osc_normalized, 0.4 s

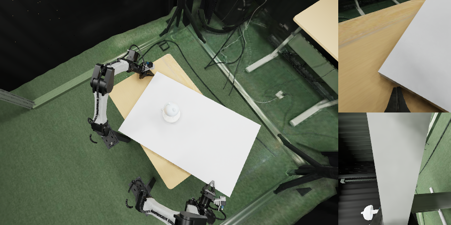R 388 -405 10, 87 48 -9, -8 -4 -100, 21. L 478 409 13, 64 -52 -57, -59 -80 7, 0. Camera 266 -119 1051, 14 21 -97, 83 -56 0

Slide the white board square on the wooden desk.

[-0.100, 0.004, -0.003, 0.021, 0.025, -0.014, 0.82, 0.007, -0.125, 0.018, -0.052, -0.018, -0.039, 1.00]
